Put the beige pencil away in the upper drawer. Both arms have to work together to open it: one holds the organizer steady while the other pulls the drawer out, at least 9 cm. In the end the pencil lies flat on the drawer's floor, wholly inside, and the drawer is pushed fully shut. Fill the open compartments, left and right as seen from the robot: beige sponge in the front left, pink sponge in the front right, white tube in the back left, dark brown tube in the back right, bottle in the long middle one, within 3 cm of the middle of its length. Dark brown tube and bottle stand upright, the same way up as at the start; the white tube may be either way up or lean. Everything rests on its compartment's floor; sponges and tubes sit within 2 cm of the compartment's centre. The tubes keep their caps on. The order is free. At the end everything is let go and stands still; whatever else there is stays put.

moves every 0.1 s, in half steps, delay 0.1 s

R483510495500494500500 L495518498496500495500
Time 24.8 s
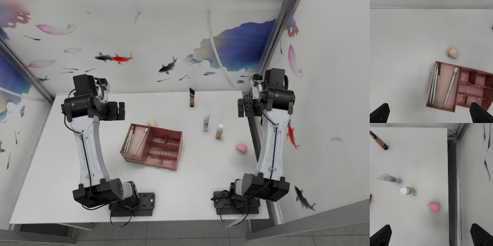C559 R561670370499588548600499503095 L423669367500587550600499503094

R467520491501488502500 L490536497490500491500
R443532485503480503492 L487558494485500482500
R429532481508474504492 L486568492484500478500
R432522484510474503495 L490564495485502478500
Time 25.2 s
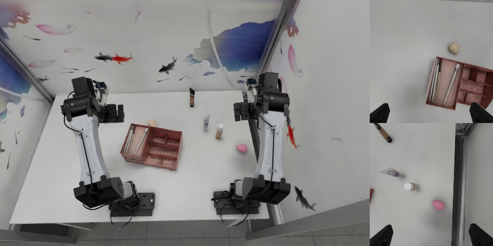C559 R555675368495589545599500510089 L421676365503590544600494506094

R432522489512474504492 L494562496488504474500
R428526490510474505493 L496558495492502473500
R421534487511472507500 L495564491493502469500
R442520494509480507500 L500544496495504476500
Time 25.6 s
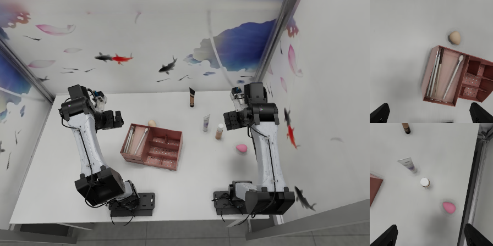C559 R544682364488588545597500526080 L419687362513593535598483510094

R443518495511482507493 L503540497499502475500
R437520496512480509493 L504540494501502474500
R421532487509474507500 L501552487499498468500
R442520492509484507500 L503538490499500475500
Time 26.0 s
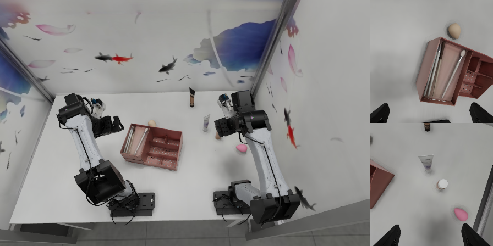C559 R534687362480587545592501539074 L418695360524592531595471514094

R443518495509484507492 L506534493503500473500
R438522495509484507492 L510534492504498471500
R425532487509478507500 L509542484503494467500
R444522493508484505500 L509530490503496473500
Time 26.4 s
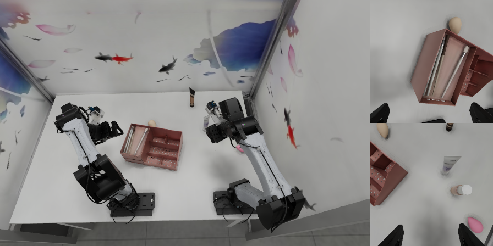C559 R524693358472586542586503551066 L417702357534589530590460518094

R445518497509486507493 L510526492507496472500
R440518499512484509493 L512524491509494471500
R426530489510478509500 L513532484507492466500
R444522493509484507500 L514522491507494472500
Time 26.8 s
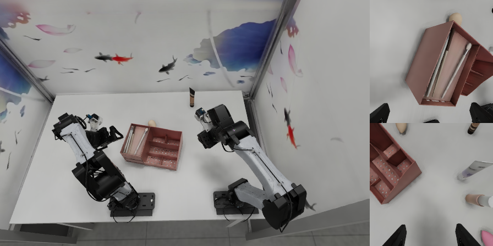C559 R514699356466586539578503562060 L417708354543585532583449524094

R441518496510484509493 L517516494509494473500
R435520496510482509493 L517514494513490472500
R422532490509476507500 L519520487511488466500
R439526497507484506500 L514514491509490473500
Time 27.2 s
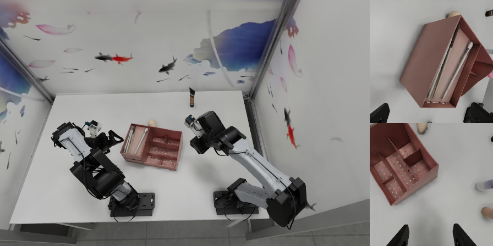C559 R504704352459584536570503572053 L418712351550579536575440527094

R438524499507484508493 L515510494511490472500
R433524497508482510493 L518508496516488473500
R419534489507476508500 L520510491514484469500
R438526493507482506500 L518506496514488474500
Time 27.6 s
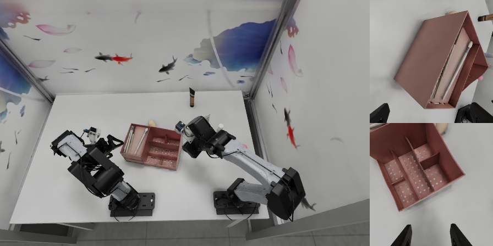C559 R495710350454583532561503580047 L419716348556572541565431531094

R437524496507480508493 L515502499514486476500
R430524494508478510493 L515500499516484473500
R417534488508472510500 L517502494517480470500
R434526488507476508500 L514498497514486476500
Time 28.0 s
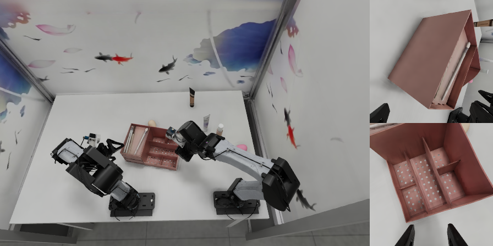C559 R485716348450582528552502586040 L420719347560564549555423533094

R431522487508476510492 L515496499517484477500
R425522487509474512492 L513494501517482477500
R412532481506468511500 L516496498518478472500
R432528484505474509500 L513494501515482477500
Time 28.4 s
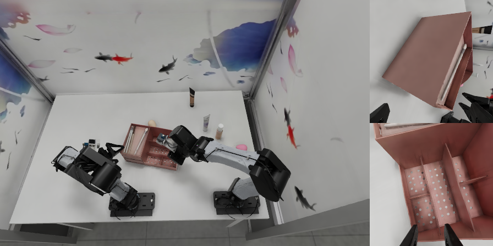C559 R476722346446581523541501591033 L421721345561556556544417534094

R437520485505476509493 L511490502516482479500
R438510489507478512493 L508488504517484481500
R439512486504478511500 L508488504515484482500
R445510488503480509500 L508488504513486483500
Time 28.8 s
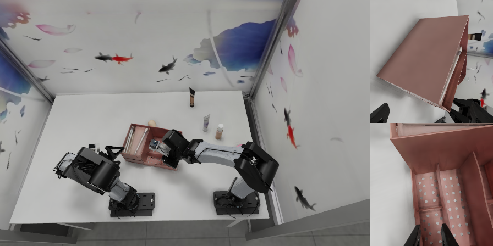C559 R468728343444581517531501595026 L422721344560549564535413534094

R450500491504482511500 L508488505513486484500
R451494495506484511500 L508488504512488485500
R454490496506486511500 L506488504510488488500
R458488496504488511500 L506488504510490488500
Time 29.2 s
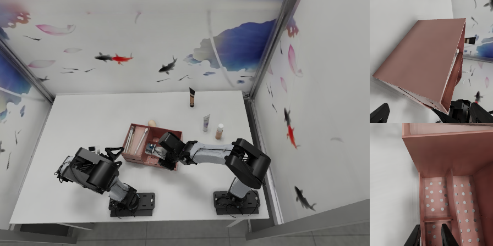C559 R464732342442580514524501597026 L423722344559544568530410533094

R467488497503490509500 L507488502515480482500
R473486497503492508500 L510488498518468474500
R476486498503494508500 L510488498522458468500
R478484498501494508500 L507484502525456470500
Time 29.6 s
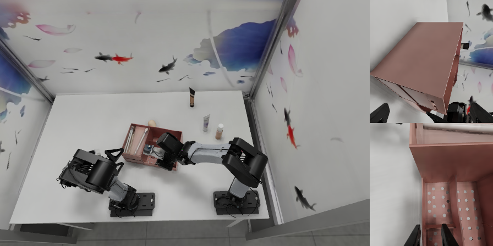C559 R462732341441579513522500598026 L424722343554537575520407532094

R480486499500494506500 L500482506522468479500
R480488499500494506500 L496480508517480489500
R483490500502496506500 L493482509511490496500
R489494498 L496484506509492495500
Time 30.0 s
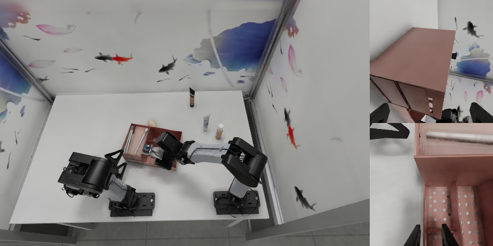C559 R460731341439578513520500598026 L425722342546527584508404527094

R495498498 L498486505506492493500
L500486504506494493500
L501488504504494492500
L503490501502496493500
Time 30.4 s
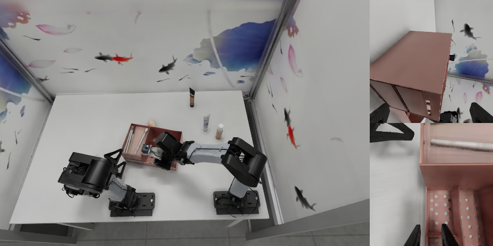C559 R459730341438577512519500598026 L424721343544525586508403525094

L504492500502498493500
L502494499
L502498499
hold
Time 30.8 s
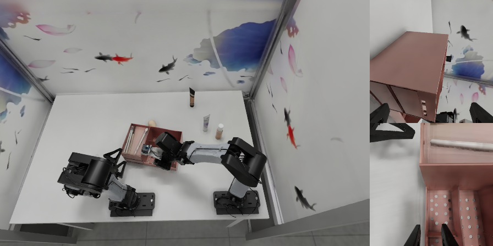C559 R459730341438577512519500598026 L425720343544523587505403523094

hold
hold
R496514495 L501502502
R490526491 L501504504
R492526490 L501504504
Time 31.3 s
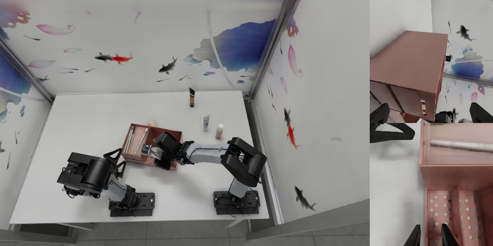C559 R458731341437577512519500598026 L425720343544523587504403523094

R497532492 L500506504
R505532496 L500506506
R508534497 L502506506
R511536496498504494500 L500506506
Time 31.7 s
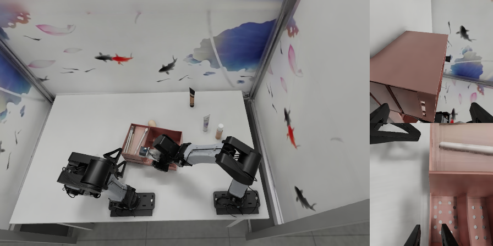C559 R456734340436576511517499599026 L425720344544522587503403523094

R512532498499504496500 L500506504
R512532498499504496500 L498506505
R514532497499504496500 L500506504
R514526497499504496500 L500506506
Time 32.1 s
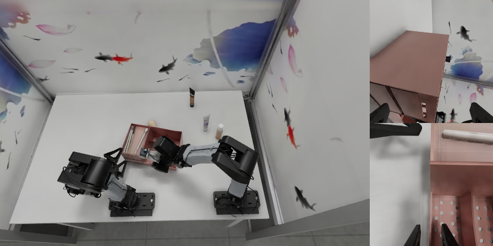C559 R455737340437576511517499599026 L425721344544522587502403524094

R514520497499504496500 L500506506500502504500
R514516497499504496500 L498504507
R514516497498504494500 L498504505
R514516497496504495500 L496504506
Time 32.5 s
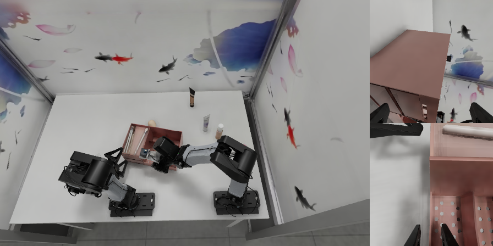C559 R455737340436576512517499599026 L425721344545523586502403524094

R516518496496504495500 L496504506
R514516497498504494474 L498504505
R512512498499504496474 L497502503
R504504500499504498491
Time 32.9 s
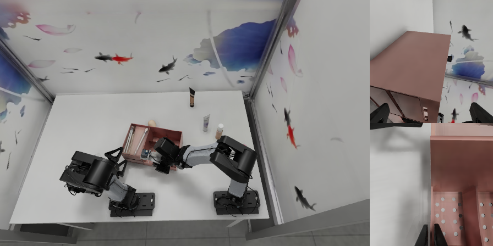C559 R457739339437577511518500598006 L425722345545523586504403524094

R504504499
R504504499
R504504499
R504502499
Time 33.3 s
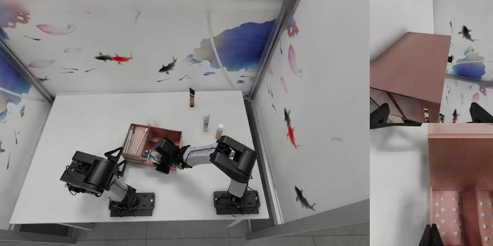C559 R457739340437577512518500598003 L425722345544523587504403524094

R504504499
R504502499
R504504499
R504504499
R504502499
R504502499
R504504499
R504502499
R504502499
R504502499
R504502499
R504504499
R504504499 L503502501
R504502499 L505506502499500498500
R504502499 L503506503
R504502499 L499504503
R504502499 L494502502
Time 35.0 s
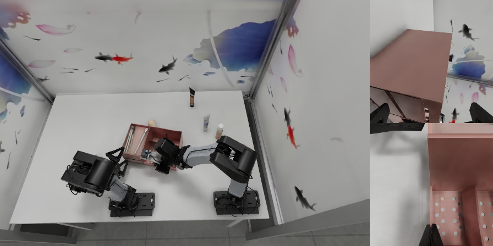C559 R456739340437577512519500598003 L426722345545523586504403524094

R504502499 L494502502
R504502499 L496502501
R504502499 L496502501
R504502499
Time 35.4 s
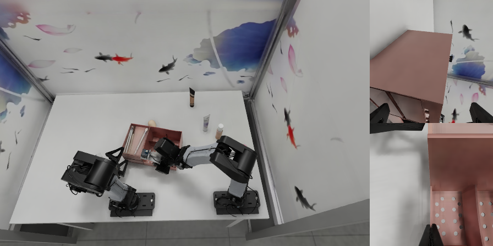C559 R456739340437577512519500598003 L426722346545523586504403524094

R504502499
R504502499
hold
hold
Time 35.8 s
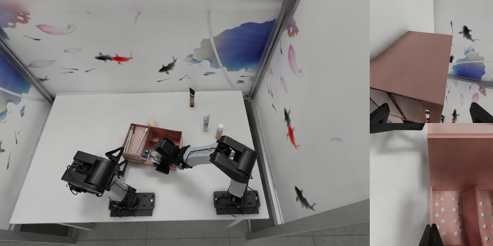C559 R457739340437577512519500598003 L425722346545523586504403524094

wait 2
R502502499 L501500504
R501500502 L503500508500502500500
L502500512
L500500513501502497500
L500498511
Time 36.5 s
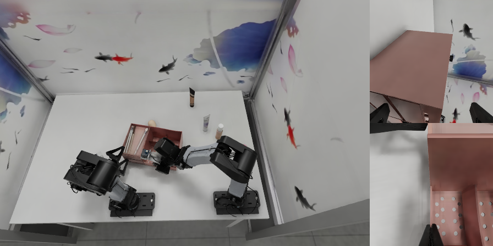C559 R457739339437577512519500598003 L426722347546524586505403524094

R499498503 L496498508
L496494506
L498492505
L498490505
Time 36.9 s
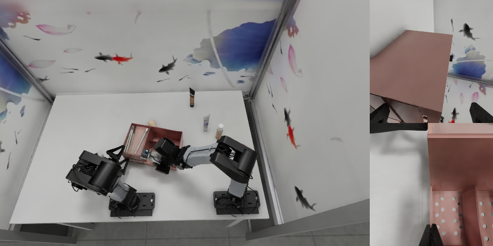C559 R457739340437577512520500598003 L426722348547524585504403525094

R499502498 L497490503
L496494501508500499500
R502504499499500498497 L496494500512500498500
R504506499 L495494498518500496500
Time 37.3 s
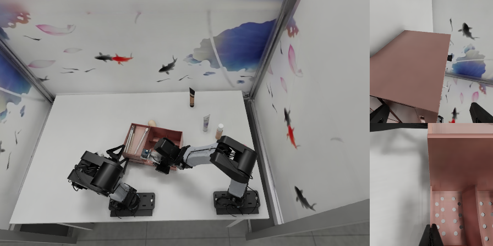C559 R457739340437577512520500598003 L427722348547522585503403523094

R506508498 L492492495523500498500
R506510498499500496497 L493488494522500502500
R508510497 L495484493522500507500
R509512495 L497478492519502512500
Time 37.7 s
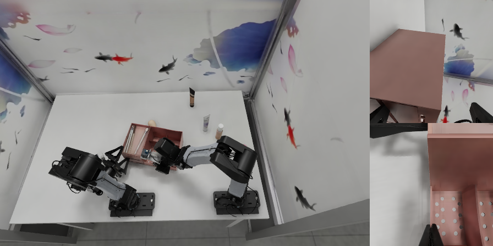C559 R457739340437577512520500598003 L426721347548512587497401515094

R509514495498500494497 L495474493517500506500
R509514495498500494497 L494474496511500502500
R509514497498500494497 L493474498508498497500
R511514496498500494497 L492476490504496494500
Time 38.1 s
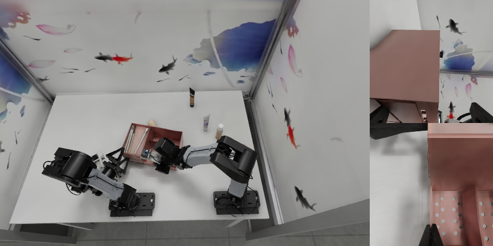C559 R457739340437577513520500598003 L427721346549509587504400508095

R511516494497498492497 L489478481503496490500
R511516494497498492497 L488480474502496489500
R511516494497498492497 L490480472505496490500
R511514496498498494497 L490480472505498492500
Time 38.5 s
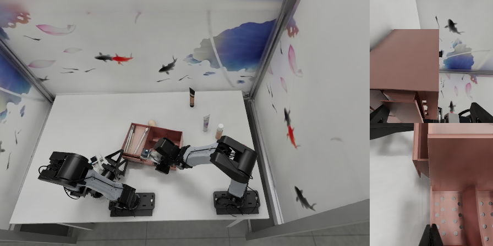C559 R456739340437577512520500598003 L426721343548508588504400507095

R511514494498500494497 L492478471507500491500
R509514495 L492478471507502491500
R509512495 L491476469507502491500
R508512497 L494476477507502489500
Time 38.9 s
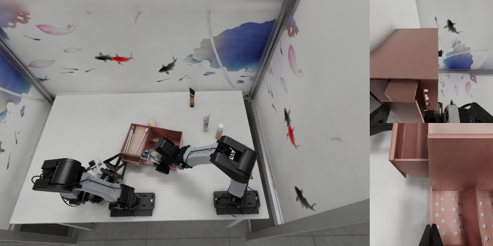C559 R457739339438577512519500598003 L425721339546507588505400506095

R508512497 L499474485505502490500
R504506499499500498497 L505482496498504488500
R502504499 L504490500491504488500
R500502500 L504490500491504488500
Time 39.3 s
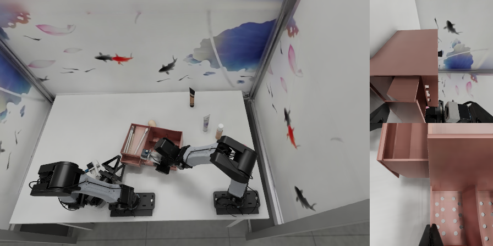C559 R457739339438577512519500598003 L424721338546508589506400506095

R500500500500500500497 L505496502488502490500
R498498501 L505502502486502490500
R496498501501500502497 L506508504482502492500
R494496502 L506514504483502494500
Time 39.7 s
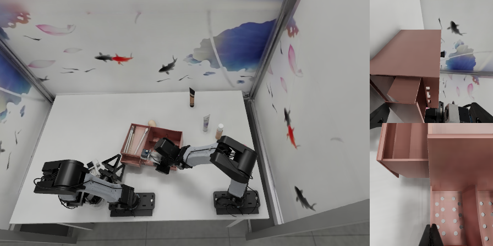C559 R457739339438577512519500598003 L424721338546512588506401511095

R495494504 L505514502485502493500
R495494504 L504510500489500493500
R494494502 L504506499493500492500
R494494502 L506502498495500493500
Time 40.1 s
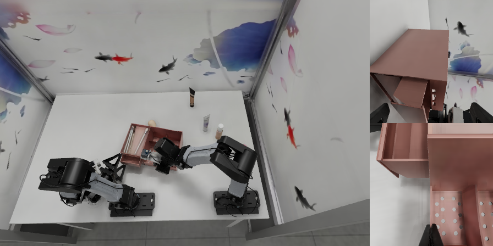C559 R457739339438577512519500598003 L424723339546517587505402517095

R494494502 L505500496496502495500
R495494504 L506498498
R494494502 L505498496
R494494502 L505498496
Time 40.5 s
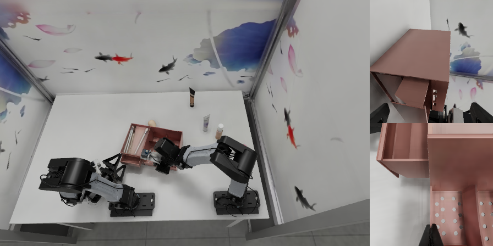C559 R457739339438577512519500598003 L424723339545518587504402518095

R494496502 L506498498
R494496502 L506498498
R494494502 L506498498
R494496502 L504498499
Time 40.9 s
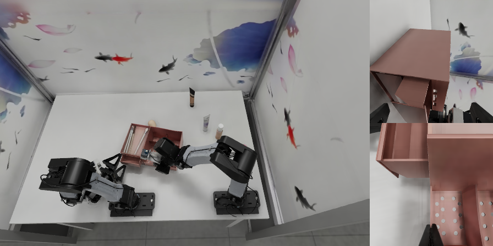C559 R457739339438578512519500598003 L424724339546518587504402519095

R494496502 L504498499
R494496502
R494496502
R495496504
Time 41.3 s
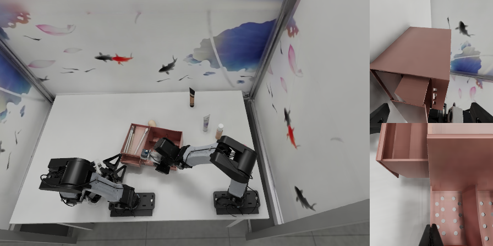C559 R457739339438578512519500598003 L424723339547518587503402519095

R495496504
R496496501 L477500496496502501500
R496496501 L457502492492502501500
R496496501 L455492493489506510481
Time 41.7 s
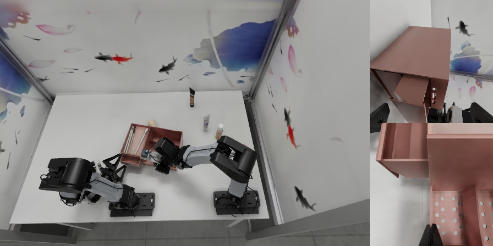C559 R457739339438578512519500598003 L423723338547519586504402520095

R497496503 L468482495487508516481
R497496503 L490468495483512523460
R496496501 L499458498481514530466
R496498501 L508460499477518530460
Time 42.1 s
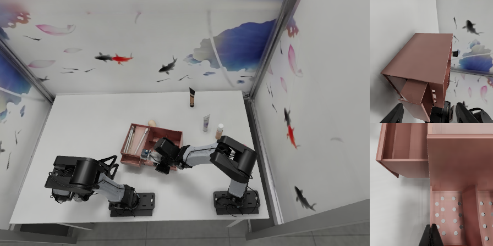C559 R457739339438578512519500598003 L418720338548531582518405525054

L513466500472518527465
L515478501466516523467
L515488501461510523483
L510498503458502524500
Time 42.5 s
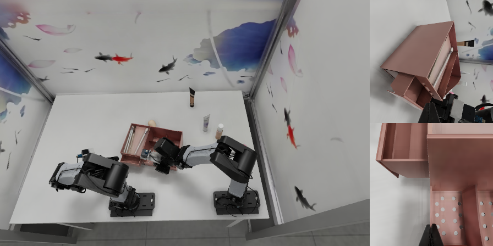C559 R457739339438578512519500598003 L422714338550550570539414534001

L502504506457494527500
L495512508455490527500
L489518510455488527500
L482522515456488525500
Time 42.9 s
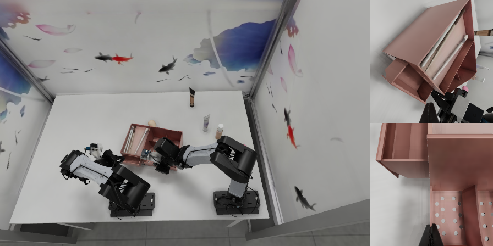C559 R457739339438578512519500598003 L429714337547570553551429548000

L477522519460486525500
L468516522474484522500
L463514526489484521500
L462510529500484517500
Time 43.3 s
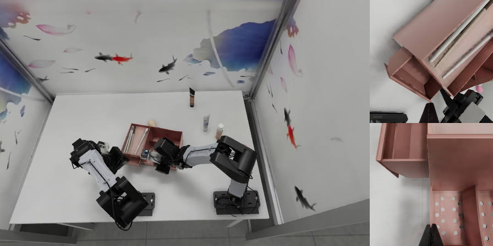C559 R457739339438578512519500598003 L432718337543583535556445562000

L467510533504490516500
L472512534507494514500
L476516532507496514500
L477516530507496512500
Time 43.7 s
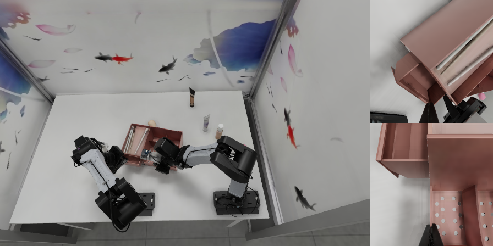C559 R457739339438578512519500598003 L430719338539586534555449566000

L478510527508496510500
L476506528510496509500
L477504525510496509500
L479504523510498509500
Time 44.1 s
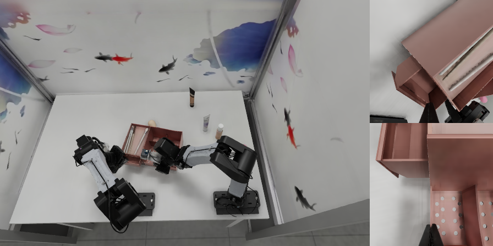C559 R457739339438578512519500598003 L430721338537587533555450567000

L480502522510498509500
L480502522510500509500
L482500521509500507500
L487500516507500506500
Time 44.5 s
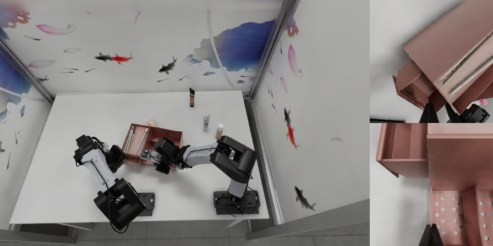C559 R457739339438578512519500598003 L429721340535587535555450567000

L491500510
L496500506
hold
hold
